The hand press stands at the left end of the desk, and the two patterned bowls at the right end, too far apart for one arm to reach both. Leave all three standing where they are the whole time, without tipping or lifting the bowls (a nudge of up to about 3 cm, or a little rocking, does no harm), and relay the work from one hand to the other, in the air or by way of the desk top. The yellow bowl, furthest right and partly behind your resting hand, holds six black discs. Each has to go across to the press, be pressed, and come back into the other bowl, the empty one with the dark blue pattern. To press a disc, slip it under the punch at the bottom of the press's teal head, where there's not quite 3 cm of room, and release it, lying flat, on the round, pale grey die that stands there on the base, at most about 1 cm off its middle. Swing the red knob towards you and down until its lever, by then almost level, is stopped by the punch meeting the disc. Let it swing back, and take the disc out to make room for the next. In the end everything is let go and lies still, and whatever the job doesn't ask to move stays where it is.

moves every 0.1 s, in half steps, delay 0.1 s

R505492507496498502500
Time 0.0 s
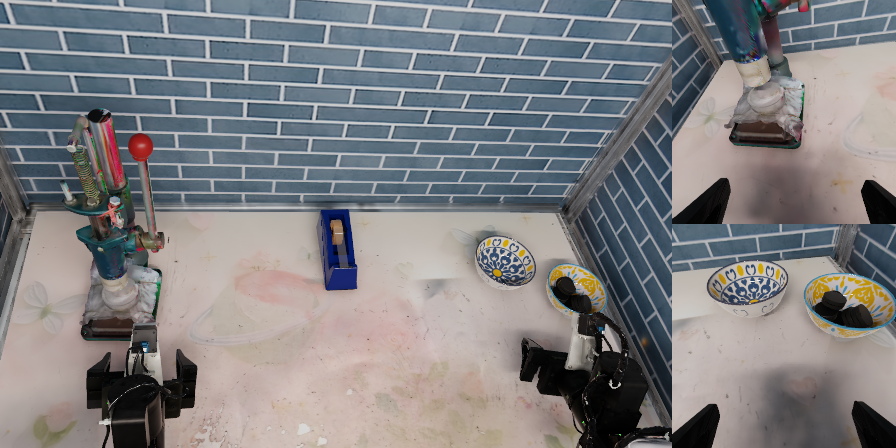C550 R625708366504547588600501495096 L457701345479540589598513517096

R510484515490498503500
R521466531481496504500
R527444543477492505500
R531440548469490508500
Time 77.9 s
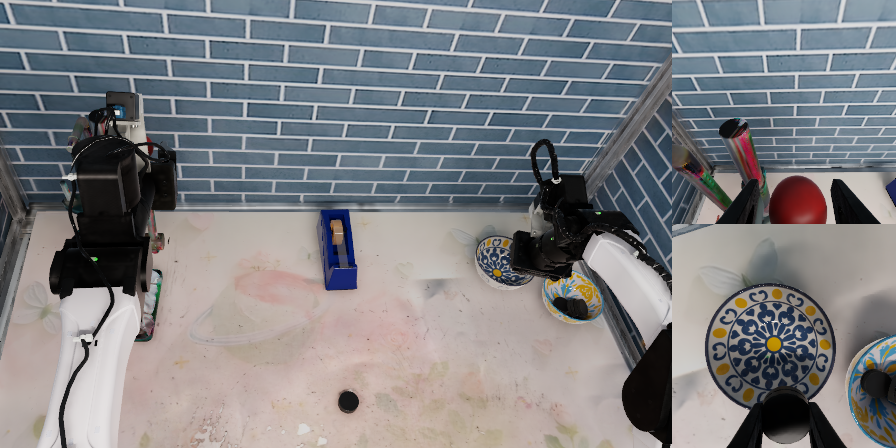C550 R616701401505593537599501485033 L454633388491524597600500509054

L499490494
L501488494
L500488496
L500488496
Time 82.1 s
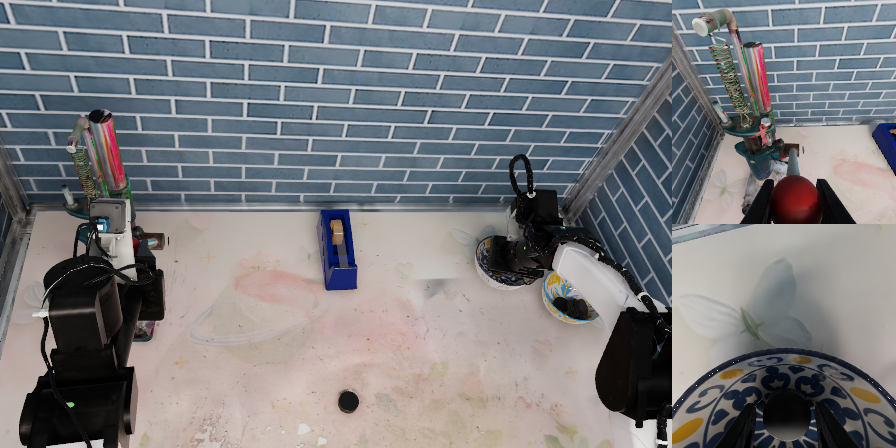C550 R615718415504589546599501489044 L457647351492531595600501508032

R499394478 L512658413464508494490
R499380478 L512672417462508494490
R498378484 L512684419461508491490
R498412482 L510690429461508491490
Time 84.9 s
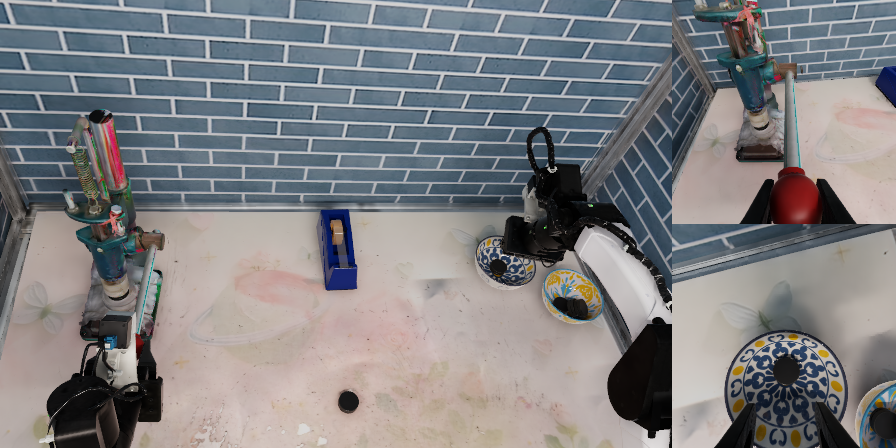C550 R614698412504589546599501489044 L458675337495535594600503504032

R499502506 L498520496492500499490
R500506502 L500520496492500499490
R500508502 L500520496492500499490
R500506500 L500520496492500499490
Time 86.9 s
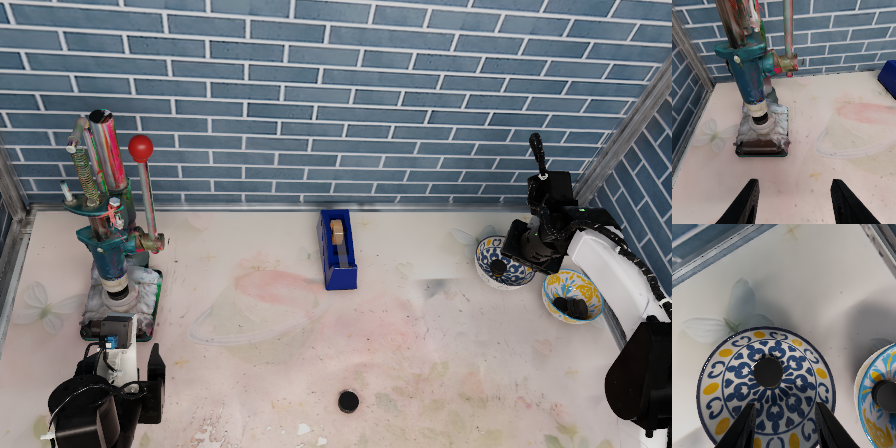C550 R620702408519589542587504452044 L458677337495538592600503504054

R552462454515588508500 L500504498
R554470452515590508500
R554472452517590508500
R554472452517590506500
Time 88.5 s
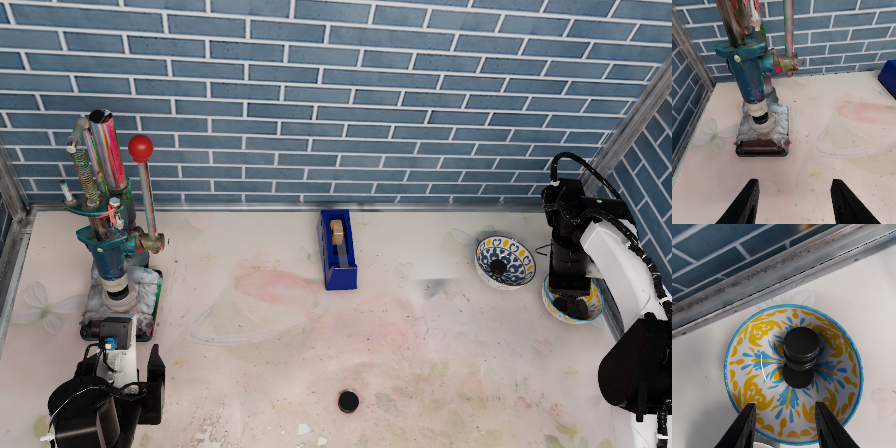C550 R641705395545589511481522404044 L458677337495538592600503504054

R513502479491502495500
R513502479491502495500
R512502481493502495500
R510502485494502497500
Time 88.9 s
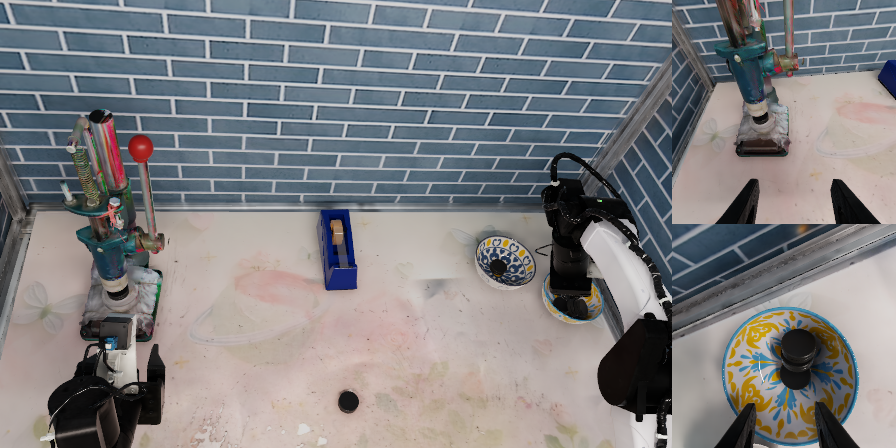C550 R641705394546588509481520404044 L458677337495538592600503504054

R507502489
R505498495
R502496498
R500496500
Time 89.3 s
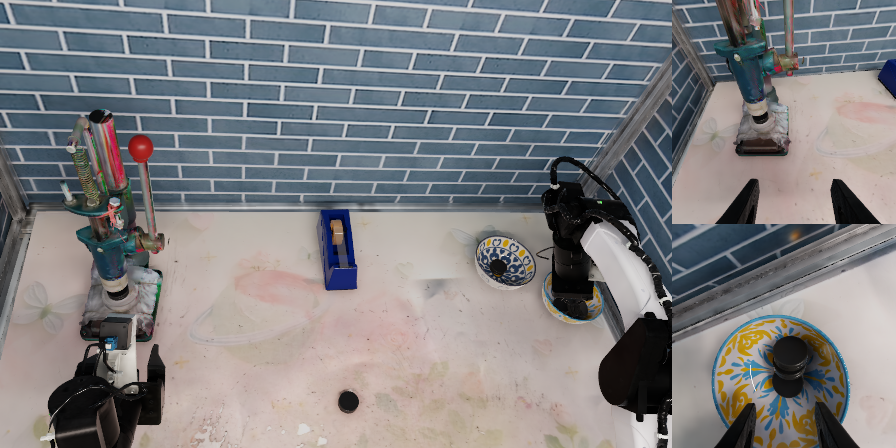C550 R642706393546588507480518404044 L458678337495538592600503504054

R498494500
R500494502
R500492502
R500492504
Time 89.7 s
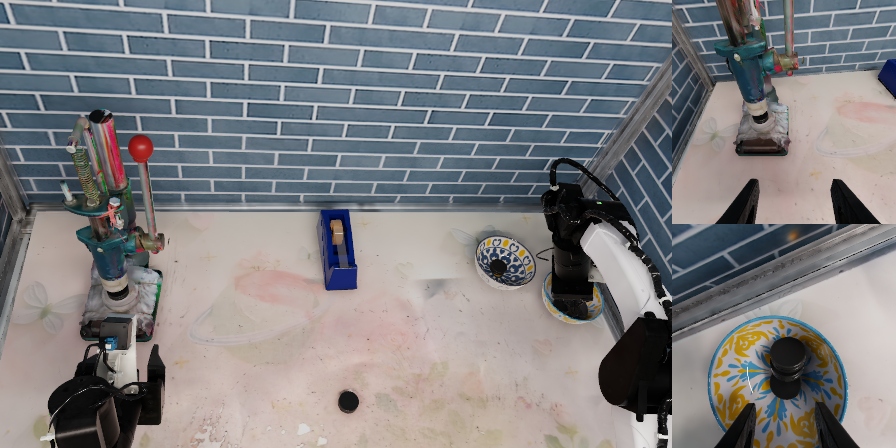C550 R642706392547588506480517404044 L458678337495538592600503504054

R498492504
R498492504
R500492504
R500492504 L500502504
R500492504 L494504515
R500492504 L486510531504498500500
R500492502 L478514550508496501500
R500492504 L470514565512494501500
R500492502 L463510576518494500500
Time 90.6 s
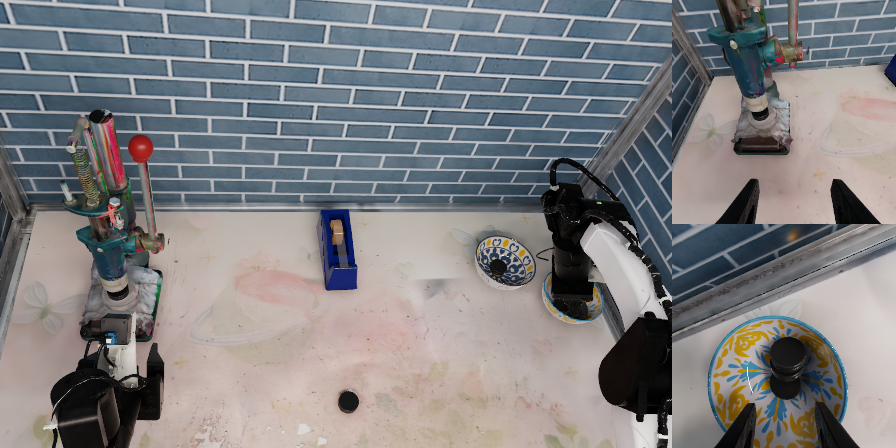C550 R642706392547588507480518404044 L456684341495541591600502505054

R500496502 L458508584524492501500
L453506589530492502500
L455502589534492504500
L454502583536492504500
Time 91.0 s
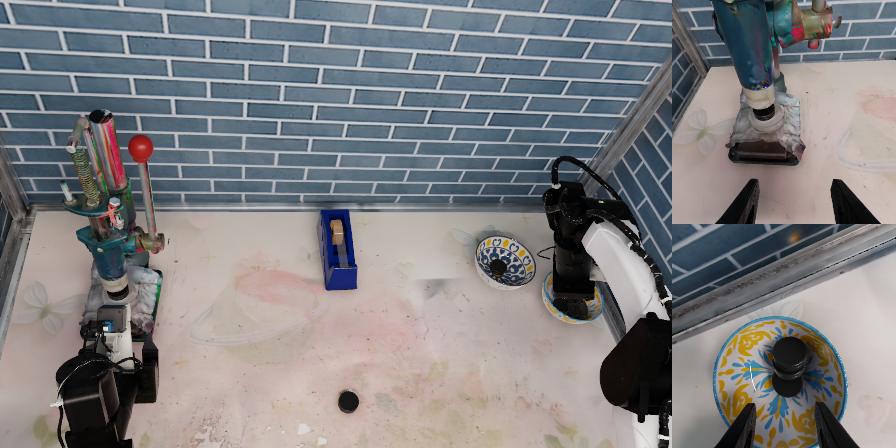C550 R642705392546588507480519404044 L450696351492540591600500509054

L457504573536492504500
L461506562536492504500
L466508550534492504500
L471504541532492506500
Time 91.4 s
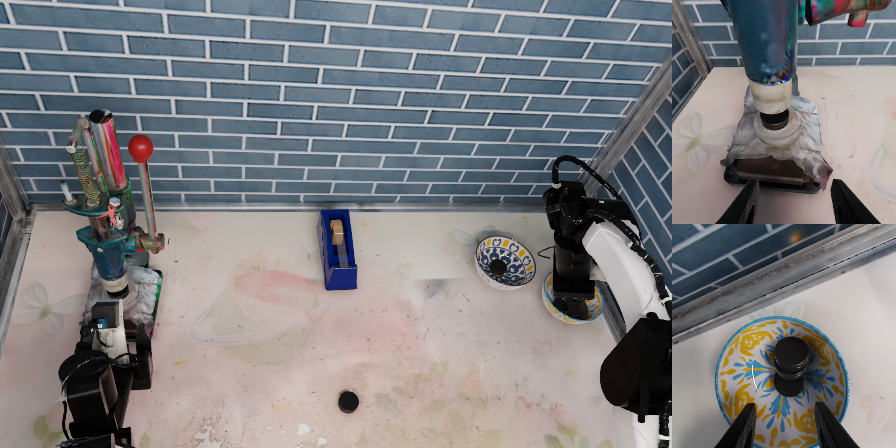C550 R642705393546588508480519404044 L445705358489533594599499512054

L476494533528494505500
R498504498 L481482528526496505500
R498504498 L485474522520496504500
L490474519516498504500
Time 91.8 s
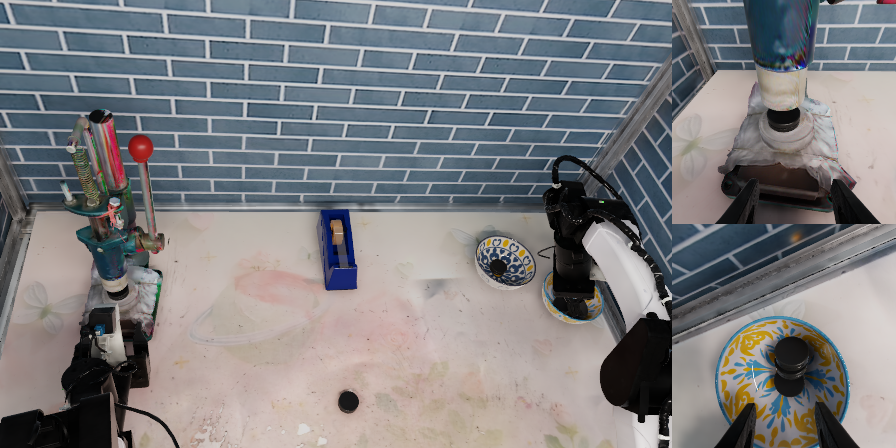C550 R642705393546588508480519404044 L443707360487526596599499514054

L492482515512498501500
L494488513508498501500
L495492511506498501500
L495496511
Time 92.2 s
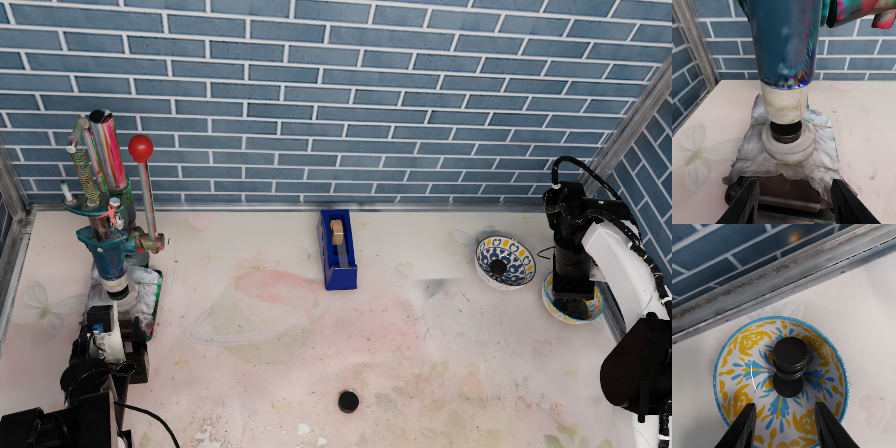C550 R642705393547588507480519404044 L442706361486523596599500514054

L497496510
L498500504
hold
hold
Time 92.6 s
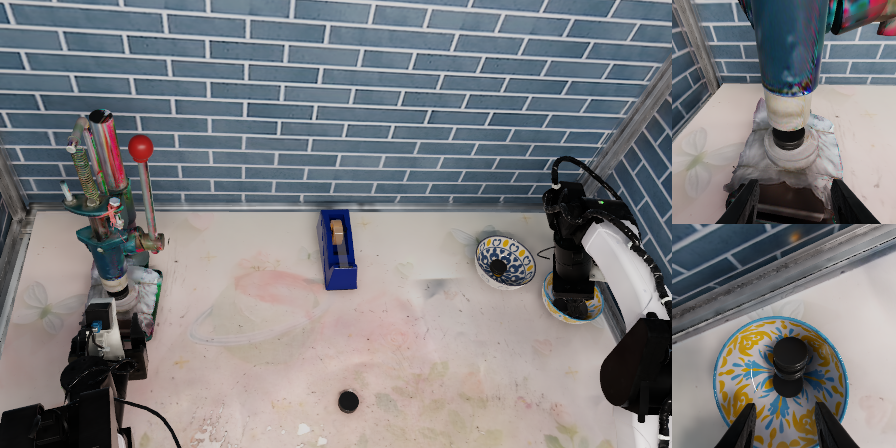C550 R642705393546588507480519404044 L442705362485521597599499515054

hold
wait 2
R512512499494498499500 L498502516
R525524497490498501500 L493502529
R530532498490500501500 L489504543
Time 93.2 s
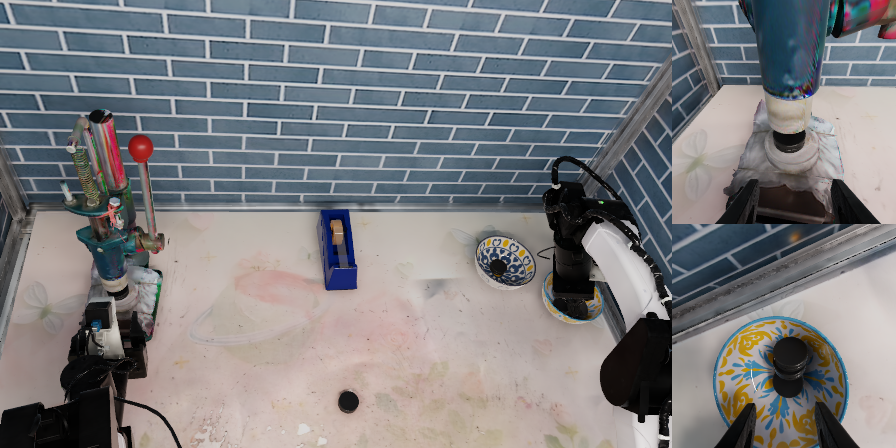C550 R643705392547588507480518404044 L441704364485520597599500515054

R532540498488500501500 L491510541
R524542499488498501500 L494518532494500497500
R518548500490496501500 L497522524492500497500
R514550502492496501500 L500522520492500497500
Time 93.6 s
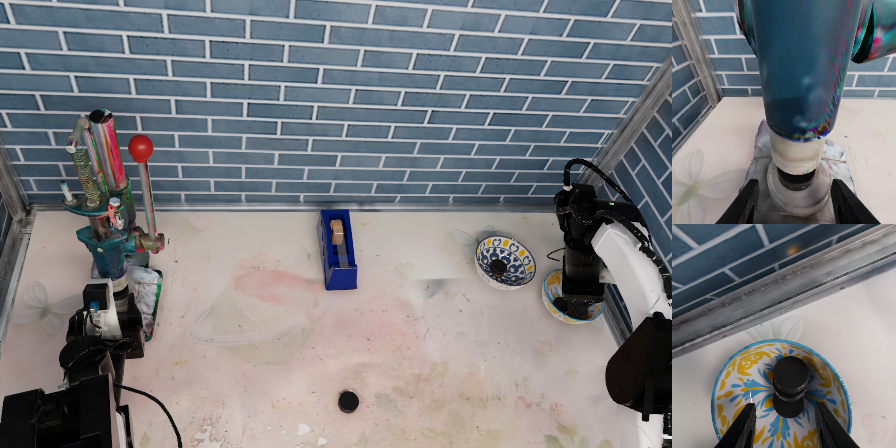C550 R648706392547588505479517404044 L438704371484518597599500516054

R514550502492496501500 L500518518492500497500
R512542501494498501500 L500516514494500497500
R512538503 L503516512494500497500
R512540501494498501500 L503520510492500497500
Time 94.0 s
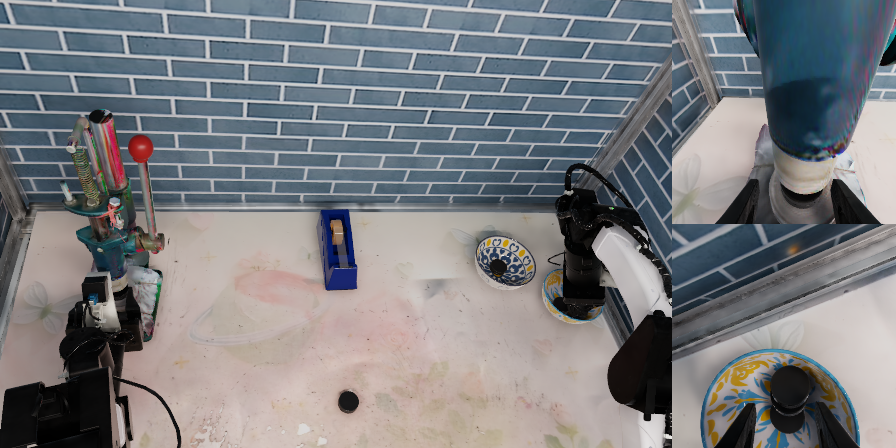C550 R649709392547588504479516403044 L437704373484518597599500517054

R514542500494498501500 L505518513492502497500
R514540500494498501500 L505516513494502499500
R510536499494498501500 L505516509494502499500
R506528503 L508516503494502497500
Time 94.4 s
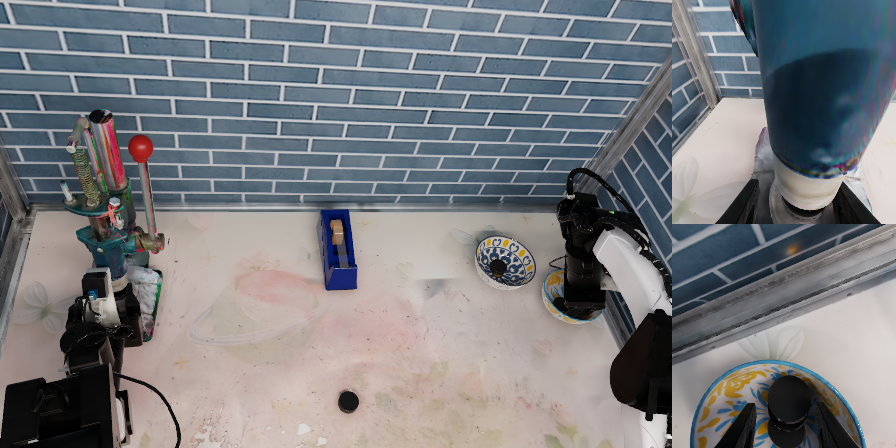C550 R651712392546589504479515403044 L436705375483519597599500517054

R502526502 L508514501494502497500
R500526500494498501500 L508512501494502499500
R502526500494498501500 L508512501
R502524498 L508512501
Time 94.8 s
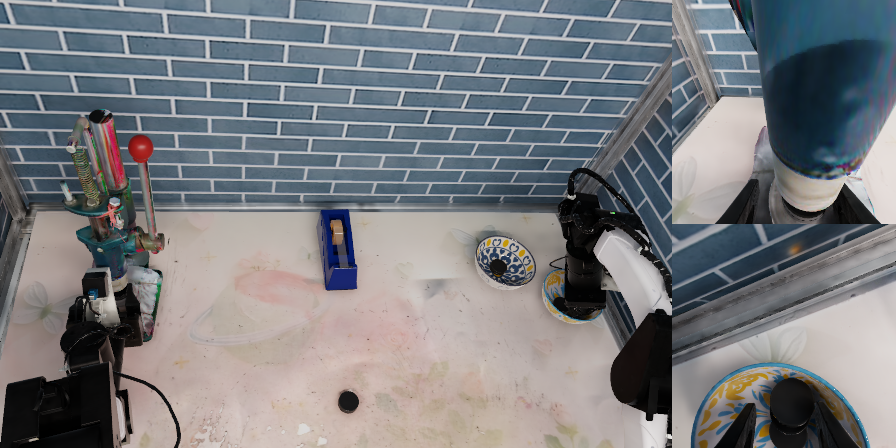C550 R651713392546589504480514403044 L437705375484519597599499517054

R502516500 L506510501
L504506500
R502494502
R500494502
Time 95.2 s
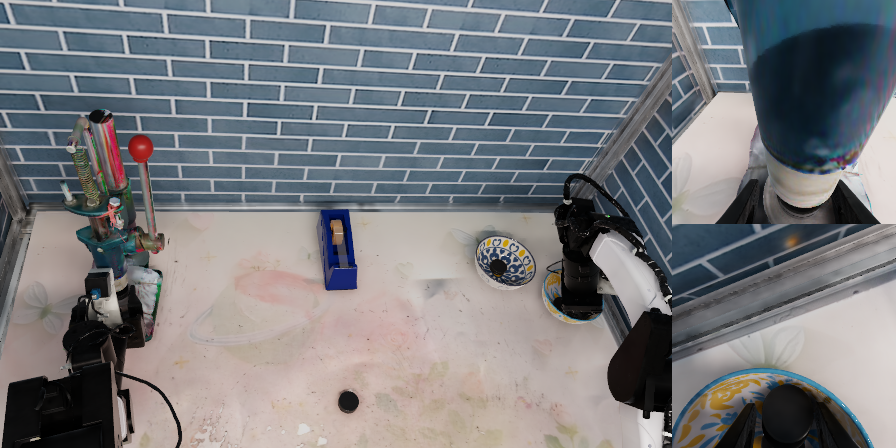C550 R651715392546589502481512403044 L437707375484521596599499516054

R500496500
hold
hold
hold
R500498500500500498495 L500500500500500500466
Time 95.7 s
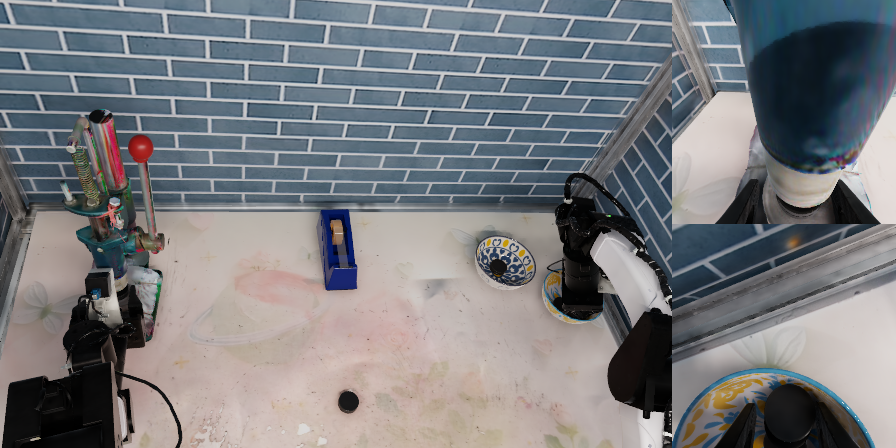C550 R651715392546589502480513403044 L437707376484521596599499516054

R500498500500500500495 L500500498500500500466
L498502498500500500482
L498502498500500500488
L498502498500500500488
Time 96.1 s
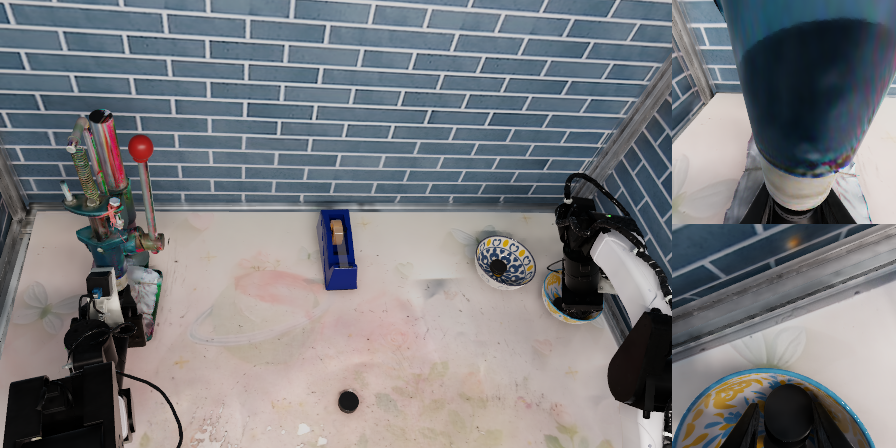C550 R651715392546589502480513403039 L438706376485521597599499516033

L500502498500500500488
R502498498 L504502482
R505500495 L506502468
R505500495 L510502451
R505500495 L513500443
R504496498502500498481 L513496423
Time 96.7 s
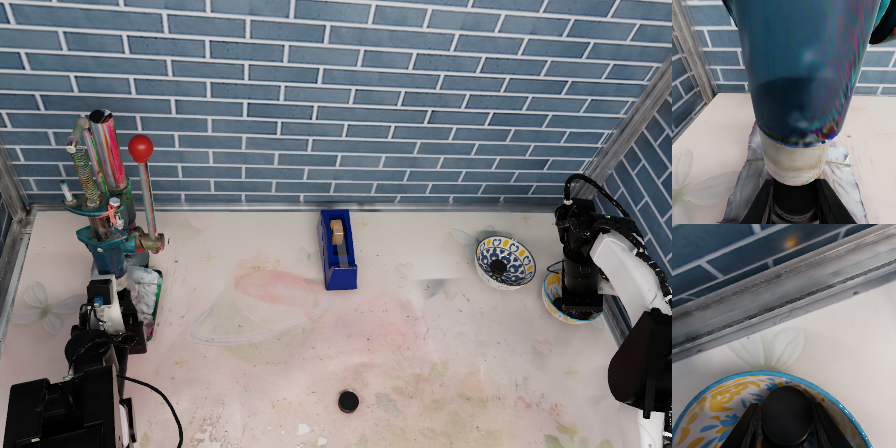C550 R652716391546589502480512403039 L439706371485519597599499516033

R502494500502500498481 L513492409
R502492500502500498488 L541490394494504499490
R502492500502500500488 L569486393494510499490
R492478501502500500488 L613474433500520502490
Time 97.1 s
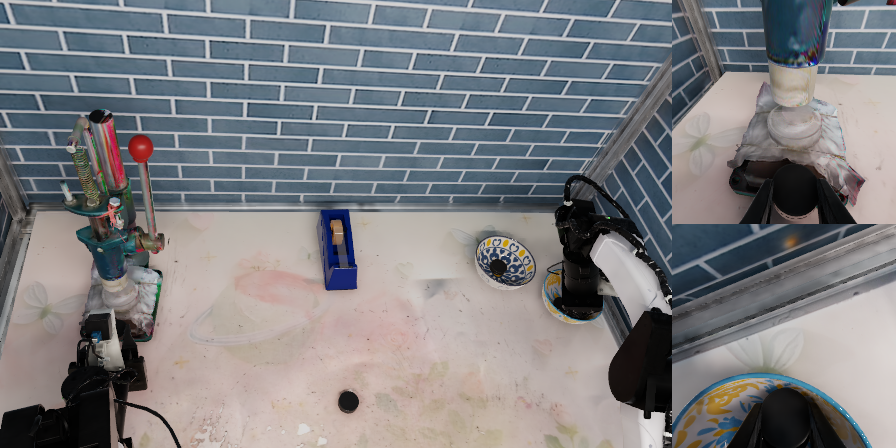C550 R652716391546589502480512403033 L444710353485529595599498517033

R480466502 L640464476505526505490
R478436501506500499490 L655470502505528505490
R480412502508500497490 L649480499502522502490
R472406499513490495490 L637486496498518502490
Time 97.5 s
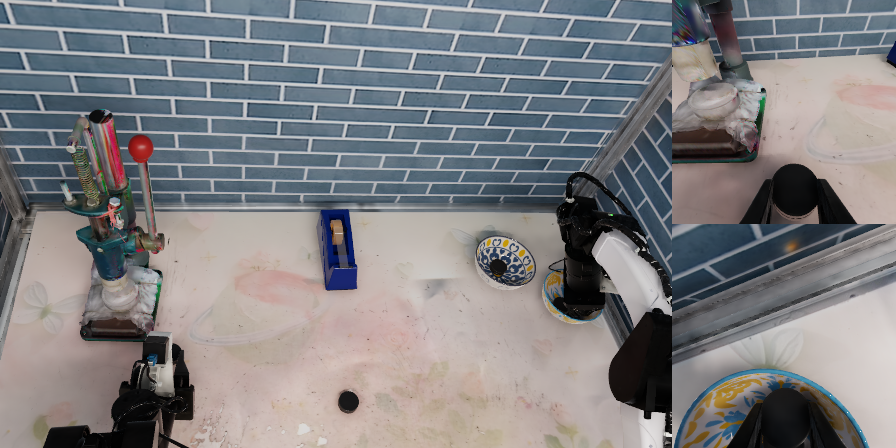C550 R651712391546589502481513403033 L471709350503530595600501496033

R466402496515482494490 L635492496494516499490
R461422493513470491490 L633496496492514499490
R460446501513462489490 L635496502492514497490
R457470507512456487490 L624492505495512495490
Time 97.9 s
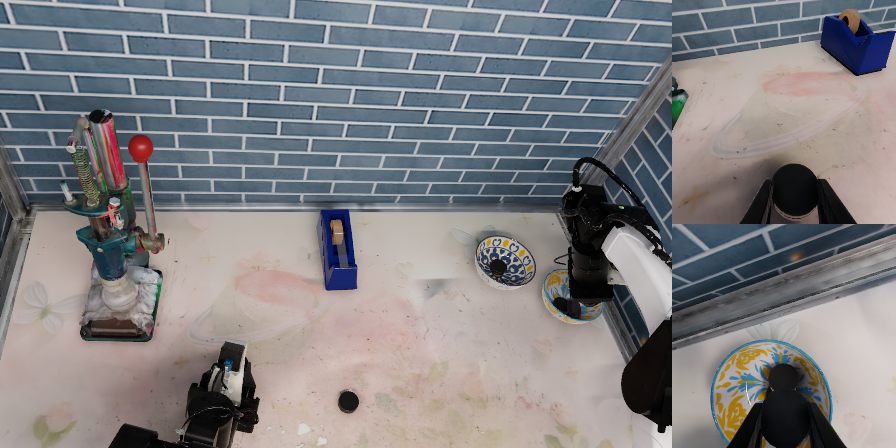C550 R646701388546588512492517402033 L497711349518536592598502480033

R454480515514450486490 L614492507495510495490
R455476521516450486490 L580514505494504497490
R457466525520452486490 L552536504492500497490
R466462532520460488490 L518552502492496497490
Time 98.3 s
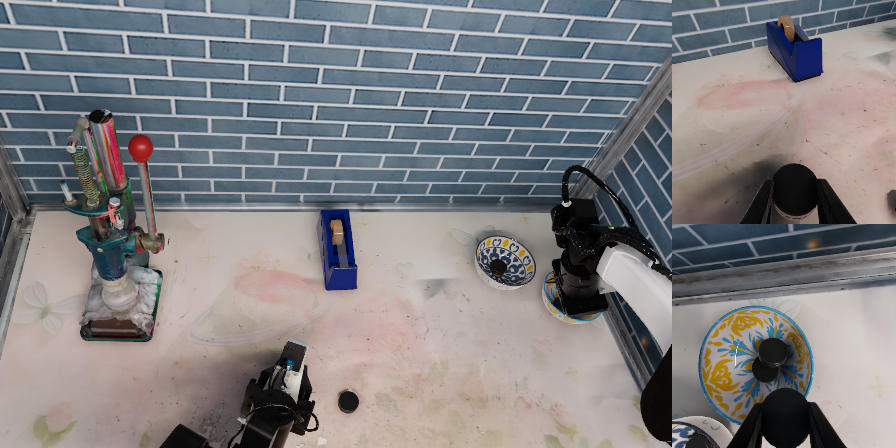C550 R639701385545586523516517403033 L516713349527538588596502470033

R472464531519468490490 L500544504498494496490
R482472530515480492490 L499510510507494493490
R489478523511488493490 L499500508505496495490
R491480521511494495490 L498500502500496496520
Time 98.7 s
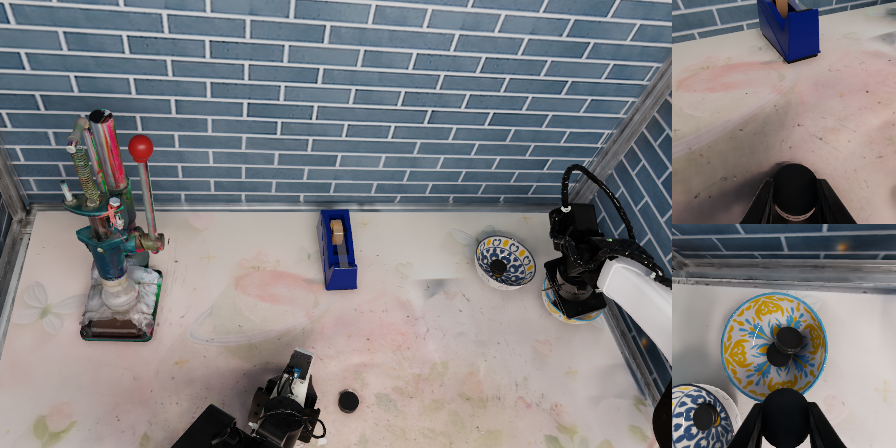C550 R636699387544584532529521406033 L516718349526538589596501472033

R494482515508496497490 L496502502498496498520
R492484513508498497490 L496500502498496498515
R492482513508498497490 L496500502
R495482511506500497490
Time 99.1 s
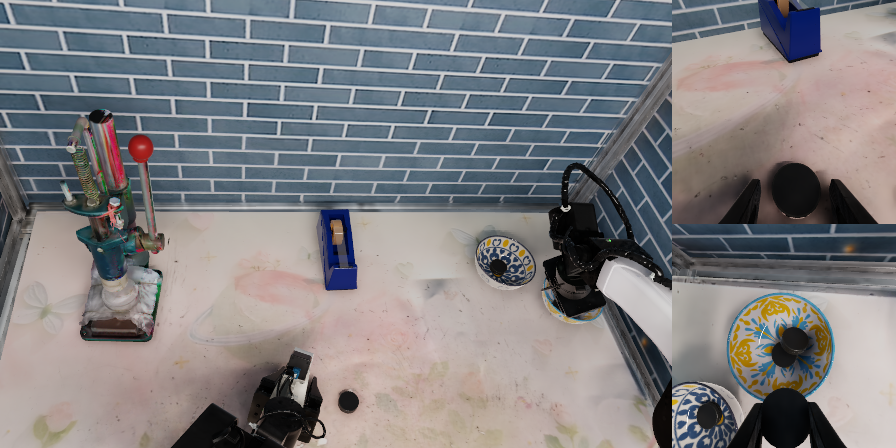C550 R636699388544583534530522407033 L516718349525539588596501472052

R497486508
R501488506 L500496502
R501490506 L502496502
R501490506 L498488486
